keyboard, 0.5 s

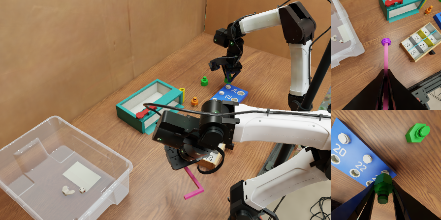R 294 702 1021, 1 100 -1, -13 1 99, 32. L 36 576 462, -22 85 47, 90 -1 43, 8. Camera 779, 0 66 75, 100 0 0

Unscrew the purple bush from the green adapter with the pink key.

R> d7 f14 s4 x32 L> x8
